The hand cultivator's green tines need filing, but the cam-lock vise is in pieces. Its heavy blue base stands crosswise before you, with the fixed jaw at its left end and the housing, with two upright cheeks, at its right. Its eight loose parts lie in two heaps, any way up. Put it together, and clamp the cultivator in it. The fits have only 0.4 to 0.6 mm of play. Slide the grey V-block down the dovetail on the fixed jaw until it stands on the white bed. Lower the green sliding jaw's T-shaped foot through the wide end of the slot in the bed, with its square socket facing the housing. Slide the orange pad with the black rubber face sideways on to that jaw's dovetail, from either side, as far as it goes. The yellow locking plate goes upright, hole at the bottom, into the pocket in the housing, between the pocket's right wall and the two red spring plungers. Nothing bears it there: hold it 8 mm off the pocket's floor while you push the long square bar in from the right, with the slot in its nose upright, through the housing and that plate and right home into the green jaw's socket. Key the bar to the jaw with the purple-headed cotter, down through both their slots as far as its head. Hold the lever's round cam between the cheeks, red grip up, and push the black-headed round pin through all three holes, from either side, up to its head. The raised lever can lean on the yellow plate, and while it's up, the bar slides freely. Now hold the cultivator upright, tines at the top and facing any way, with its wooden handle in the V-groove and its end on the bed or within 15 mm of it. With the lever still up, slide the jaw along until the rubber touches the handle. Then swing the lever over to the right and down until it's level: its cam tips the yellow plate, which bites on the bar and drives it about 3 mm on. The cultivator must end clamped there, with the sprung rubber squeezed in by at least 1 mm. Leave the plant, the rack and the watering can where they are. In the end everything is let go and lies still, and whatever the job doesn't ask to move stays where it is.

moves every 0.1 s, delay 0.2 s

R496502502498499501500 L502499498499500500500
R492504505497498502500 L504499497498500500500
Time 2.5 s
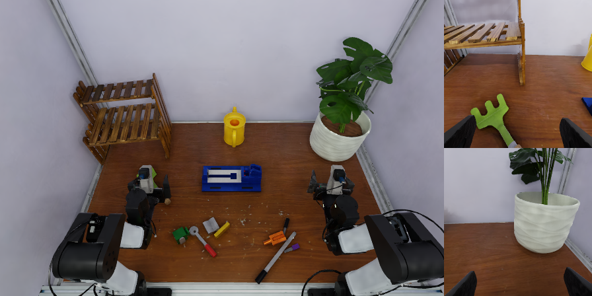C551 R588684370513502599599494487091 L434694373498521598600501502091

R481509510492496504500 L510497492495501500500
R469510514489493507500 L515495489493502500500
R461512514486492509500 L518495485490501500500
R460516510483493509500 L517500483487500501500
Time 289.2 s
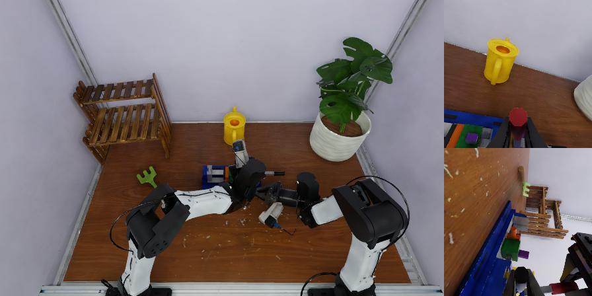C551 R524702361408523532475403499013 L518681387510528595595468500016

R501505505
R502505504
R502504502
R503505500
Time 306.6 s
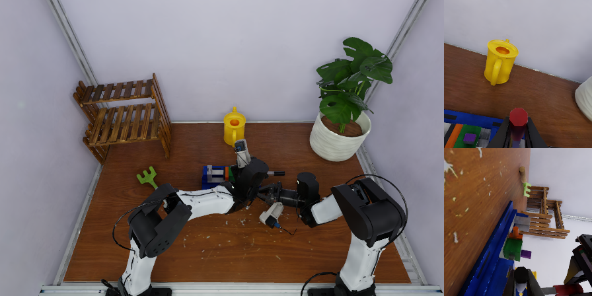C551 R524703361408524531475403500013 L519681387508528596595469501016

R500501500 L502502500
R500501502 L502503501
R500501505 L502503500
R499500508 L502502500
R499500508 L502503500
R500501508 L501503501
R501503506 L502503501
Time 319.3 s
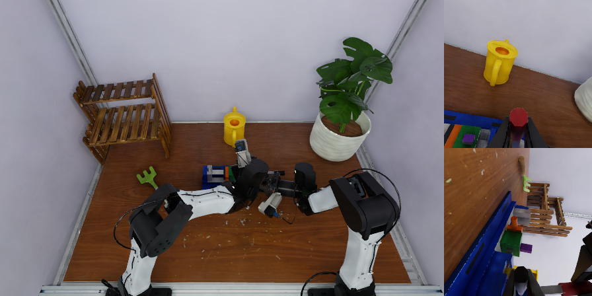C551 R524702369408524530476403501013 L520681387508527596595469501016

R502501496 L501504499
R502501496 L501504499
R502501496 L501504499
R501501496 L501504499
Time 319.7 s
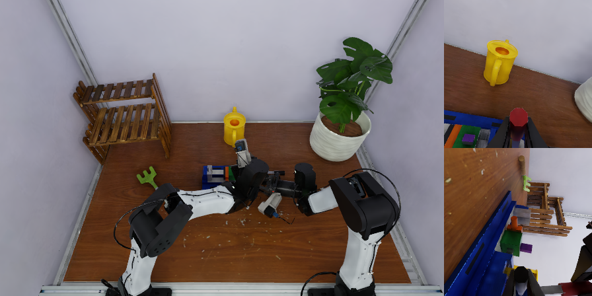C551 R524702369408524531475403500013 L520681387508527596595469501016

R500501495 L501504499
R501501495 L501504499
R501501495 L501504499
R500501495 L501504499
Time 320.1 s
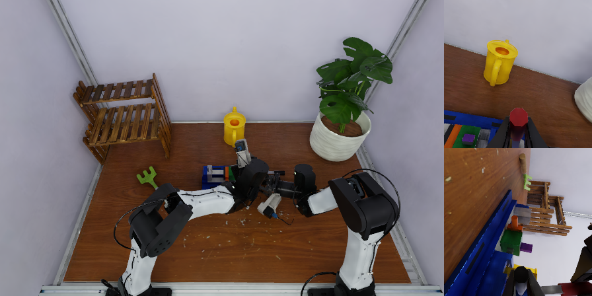C551 R524703369408524532475403499013 L520681387508527596595469501016

R500501495498497501500 L501504499
R500501496498497501500 L501504499
R500501496498498500500 L501504499
R500501497 L501504499
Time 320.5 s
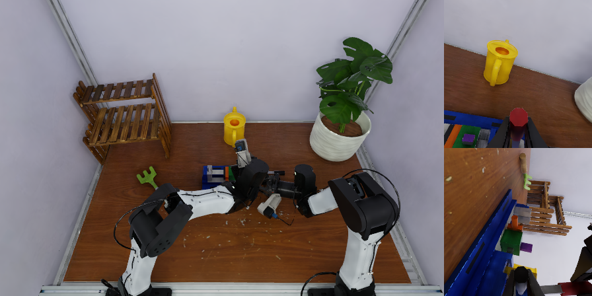C551 R524703369408523533475403499013 L520681387508527596595469501016

R500501497 L501504499
R500501497 L501504499
R500500498 L501504499
L501504499
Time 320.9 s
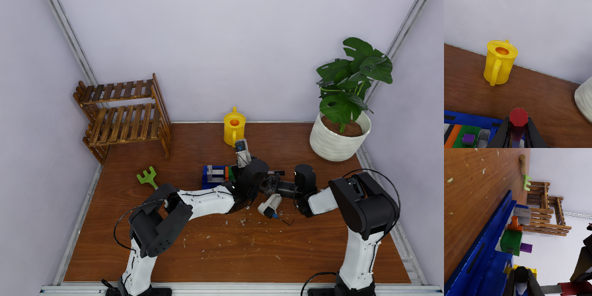C551 R524703369408523532475403499013 L520681387508527596595469501016

L501504499
L501504499
L501504499
L501504499
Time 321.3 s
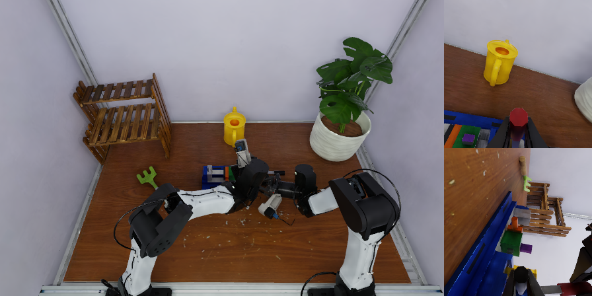C551 R524703368408523531475403499013 L520681387508527596595469501016

L501504499
L501503499
L502502499
L502501499
L502500499
L502500499
L502501499
L502501499
L502501499
hold
L502501499
L502501499
L502501499
L502500499
L502501499
L502500499
L502501499
L502501499
L502500499
L502499499
L502499499
L503498499
L502498499
L502498499
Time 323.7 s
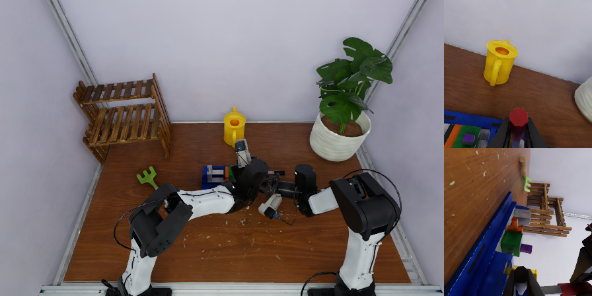C551 R524703368408524531475403500013 L520681387508527596595469501016

L502498499
L502498499
L502498499
L502498499
L502498499
L502498499
L502498499
L502498499
L502498499
L502498499
L502498499
L502498499
L503497499
L503497499
L503497499
L503498499
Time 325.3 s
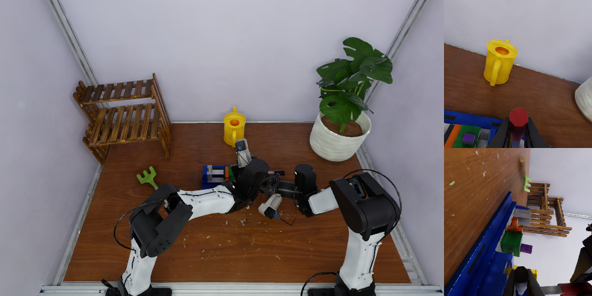C551 R524703368408524531475403500013 L520681387508528596595469501016

L503497499
L503497499
L503498499
L503497499
L502497499
L502498499
L502498499
L503497499
L503498499
L502498499
L502498499
R500499500 L502498499
R500498501 L502498499
R501497501 L502498499
R501497502 L502498499
R500497503 L503498499
R501497504 L502497499
R501498505 L502497499
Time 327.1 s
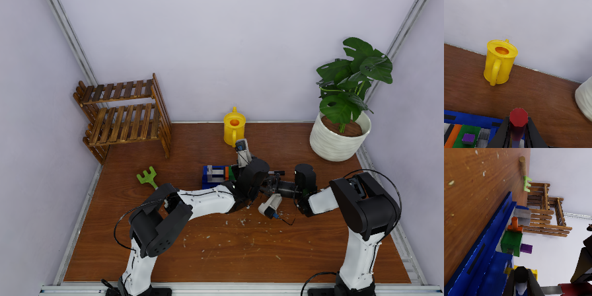C551 R524702369408524531475403500013 L520681387508528596595469501016

R500498504 L502498499
R500498503 L502498499
R500499503 L502498499
R500499503 L502498499
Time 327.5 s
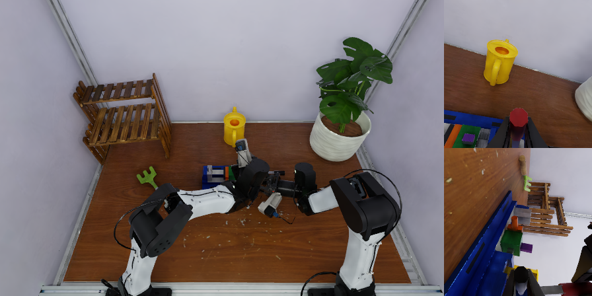C551 R524702369408524531475403501013 L520681387508528596595469501016

R500498503 L503498499
R501499503 L502498499
R501499503 L502497499
R500499502 L502497499
R500499502 L502498499
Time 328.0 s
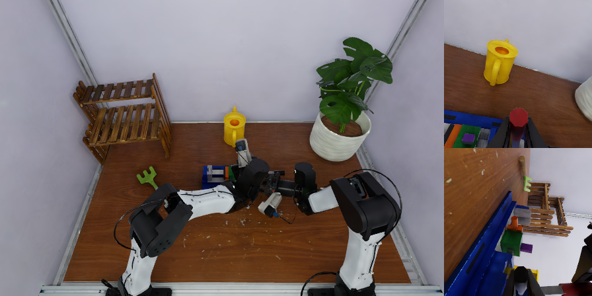C551 R524702369408524530475403501013 L520681387508528596595469501016

R500499502 L502498499
R500499502 L502497499
R500499502 L503498499
R500499502 L502498499
R500499502 L502498499
R500499502 L502498499
R501499502 L502498499
R501500501 L503498499
L502497499
R500500500 L502497499
R500500498 L503498499
R500501497 L502498499
R500501496 L502498499
R500502496 L502497499
R500502495 L502498499
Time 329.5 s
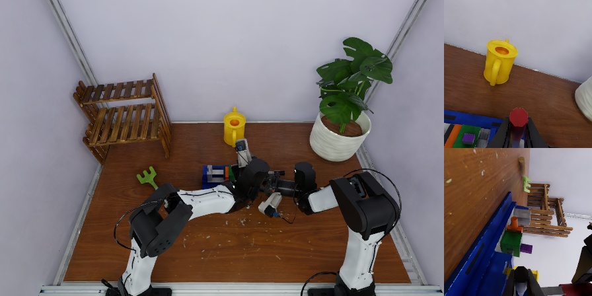C551 R524702369408524530475403501013 L520681387508528596595469501016

R500502495 L502498499
R500501495 L502497499
R500501495 L502498499
R500501495 L502498499
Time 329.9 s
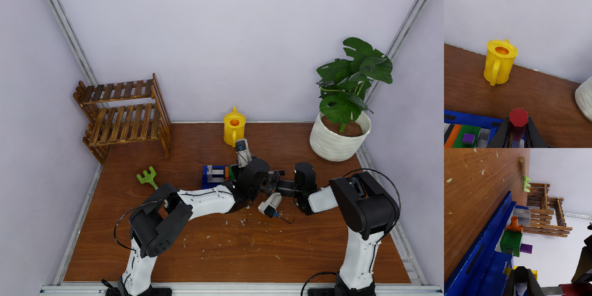C551 R524702369408524530475403500013 L520681387508528596595469501016

R501501495 L502498499
R501501495 L502497499
R501501496 L503498499
R500501496 L502498499
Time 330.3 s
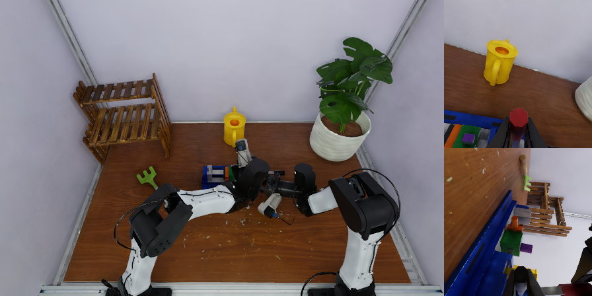C551 R524703369408524532475403499013 L520681387508528596595469501016

R500501497 L502498499
R500501497 L502497499
R500501497 L502498499
R500501497 L502497499
R500501498 L502497499
L502498499
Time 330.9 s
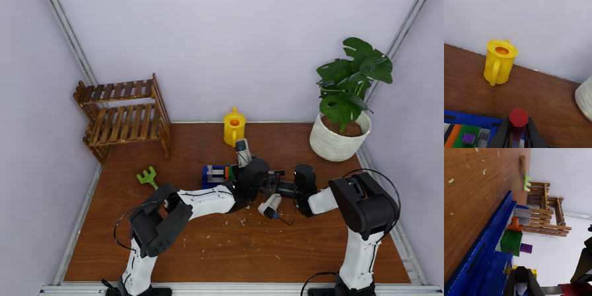C551 R524703369408523531475403499013 L520681387508528596595469501016

L502498499
L502498499
L502497499
L502496499
L502496499
L502495499
L502495499
L502495499
L502495499
L503495499
L502495499
L502495499
L502495499
L502495499
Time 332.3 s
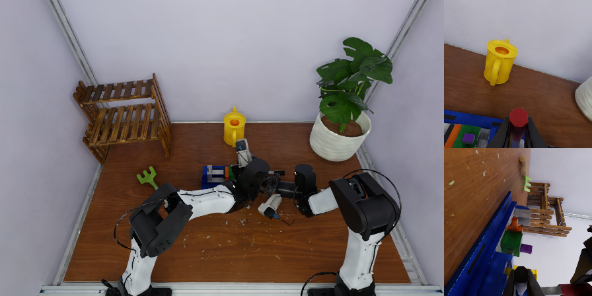C551 R524703368408524531475403499013 L520681387508528596595470501016

L502495499
L502495499
L502495499
L502495499
L502495499
L502495499
L502494499
L502494499
L502493499
L502493499
L502493499
L502493499
L502493499
L502493499
L502493499
L502493499
L502493499
L502493499
L502493499
L502493499
L502493499
L502493499
L502493499
L502492499
L502492499
L502491499
L502491499
L502491499
L502491499
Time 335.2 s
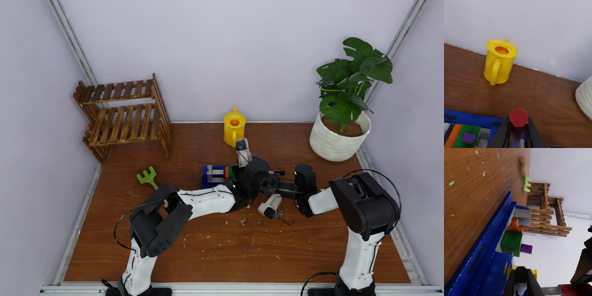C551 R524703368408524531475403500013 L520681387508528596595470501016

L502491499
L502491499
L502491499
L502491499
L502491499
L502491499
L502491499
L502491499
L502491499
L502491499
R500499500 L502491499
R501499500 L502491499
R501498501 L502491499
R501497502 L502491499
R501497503 L502491499
R501497504 L502491499
R501497505 L502491499
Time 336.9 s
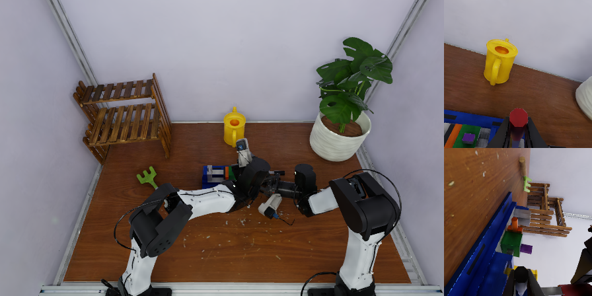C551 R524702368408524531475403500013 L520681387508529595595470501016

R500498505 L502491499
R500498505 L502491499
R500498505 L502491499
R500498504 L502491499
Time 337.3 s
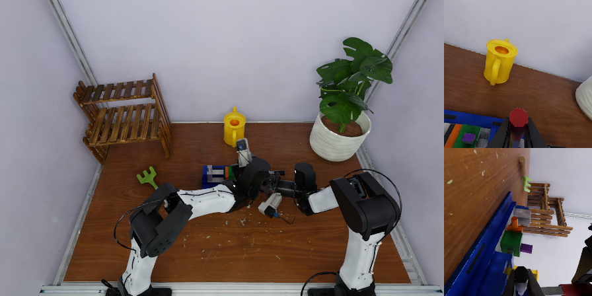C551 R524702369408524530475403501013 L520681387508529595595470501016

R500498504 L502491499
R500498503 L502491499
R500498503 L502491499
R501498503 L502491499
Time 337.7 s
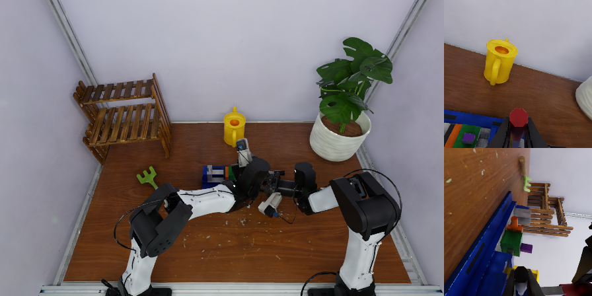C551 R524702369408524530475403501013 L520681387508529595595470501016

R500499503 L502491499
R500499503 L502491499
R500499503 L502491499
R500499502 L502491499
R500499502 L502491499
R500499502 L502491499
R500499502 L502491499
R500499502 L502491499
R500499502 L502491499
R500499502 L502491499
R500499501 L502491499
L502491499
R501500500 L502491499
R500500498 L502491499
R500501497 L502491499
R500501496 L502491499
R500502495 L502491499
R500502495 L502491499
R500502495 L502491499
R501501495 L502491499
R500501495 L501492499
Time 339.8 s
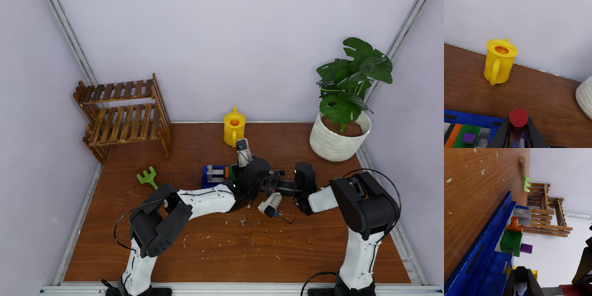C551 R524702369408524530475403500013 L520681387508529595596470501016

R501501495 L501492499
R501501495 L501492499
R500501496 L501492499
R500501497 L501492499
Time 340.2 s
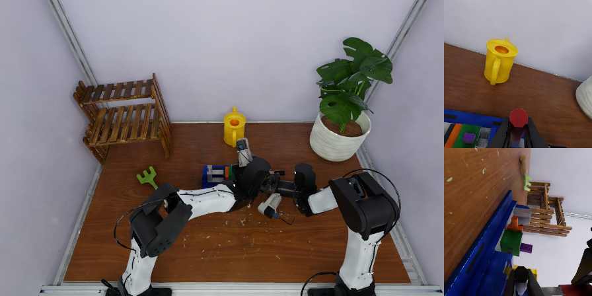C551 R524703369408524531475403499013 L520681387508529595596471502016

R500501497 L501493499
R500501497 L501493499
R500501497 L501493499
R500501497 L501493499
R500501498 L501493499
L501493499
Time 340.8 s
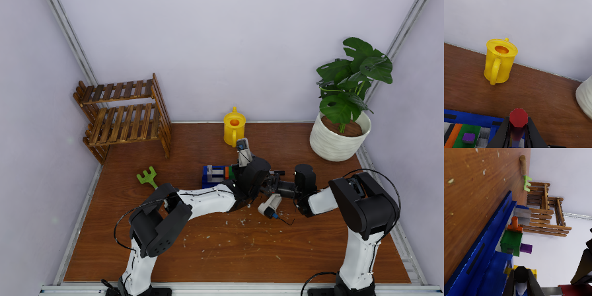C551 R524703369408523531475403499013 L520681387508529595596470501016

L497498500
L490511500499496507500
L485523501496495511500
L485525501496495512500
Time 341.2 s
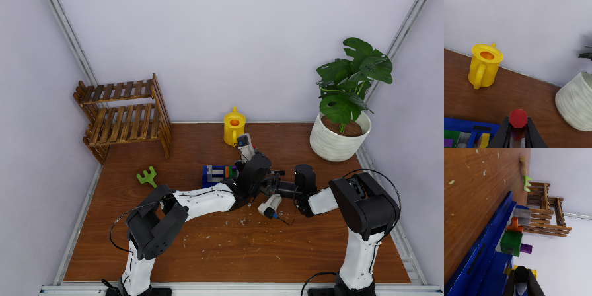C551 R524703368408524531475403499013 L525673387516524596591459495016

L486525501496495511500
L489523500496496510500
L493520500497498507500
L497517500497499505500
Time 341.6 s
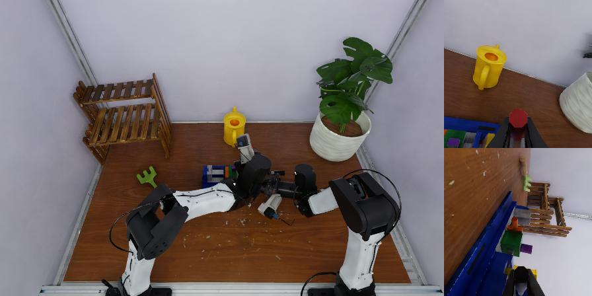C551 R524703368408524531475403499013 L523674387512525596593463498016

L499513500498500503500
L500508500
L501503500
hold
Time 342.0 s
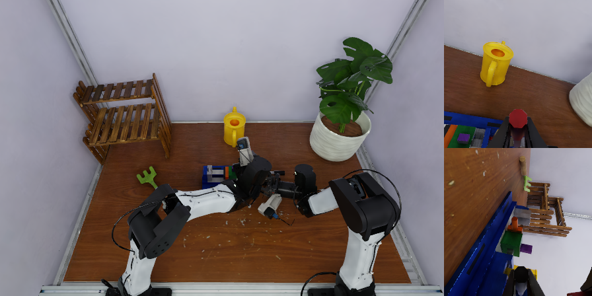C551 R524703368408524531475403499013 L522678386509528596595468500016

hold
R501500500
hold
R502499502
R502498503
R502498504
R502499505
R502499507
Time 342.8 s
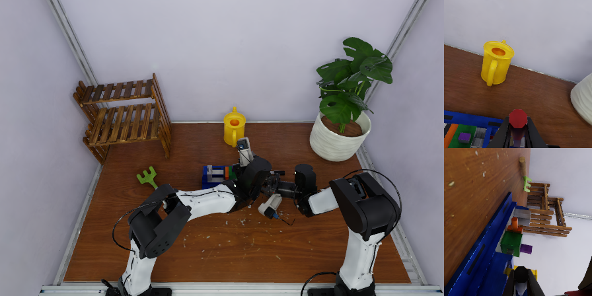C551 R524702368408524531475403500013 L521678386509528596595468500016

R502499508
R502499508
R502499508
R501500508
